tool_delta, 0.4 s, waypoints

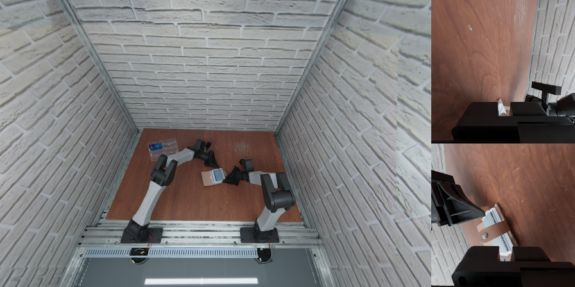R 73 899 411, -68 67 30, 57 74 -36, 0. L 37 904 513, 88 47 -10, 47 -88 -4, 0. Camera 935, 2 78 62, 100 -2 0

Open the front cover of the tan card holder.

R511496501502504498500 L495487503506500497500
